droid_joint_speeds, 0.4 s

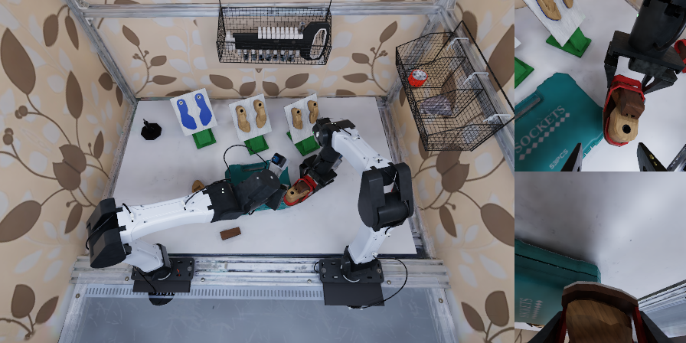R joints 14 104 78 -74 -19 64, 269 -181 111, -23 29 -93, -78 -62 0, 61. L joints -68 87 68 -23 -19 -26, 218 -72 217, 56 -52 -64, -60 -79 13, 46. Camera -122 -27 947, 47 3 -88, 1 -100 -2

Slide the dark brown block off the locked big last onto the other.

[0.00, 0.00, 0.00, -0.01, 0.00, 0.00, 0.78, 0.01, 0.23, 0.24, -0.12, 0.16, 0.29, 0.53]
